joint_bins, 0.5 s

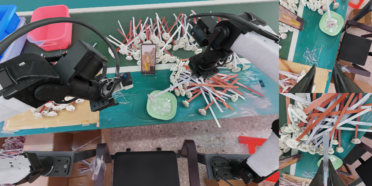R joints 25 120 112 -82 2 88, 367 -231 139, 3 -3 -100, -89 -46 -1, 10. L joints -47 95 88 -60 11 23, 245 97 196, 14 -40 -90, -95 -31 -1, 44. Camera 96 2 610, 37 1 -93, 1 -100 -1

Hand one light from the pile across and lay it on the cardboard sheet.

153 136 139 123 125 161 0 112 158 156 132 119 111 123
